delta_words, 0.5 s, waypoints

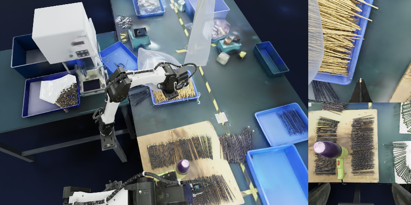R 87 783 50, 46 88 11, 22 0 -98, 93. L 90 977 570, 11 99 4, 44 -1 -90, 0. Camera 1087, 0 88 48, 100 0 0

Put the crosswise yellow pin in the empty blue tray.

R right 0 open 1 L left 133 up 7 near 39 tipaway 2 ccw 41 tipright 1 close 1
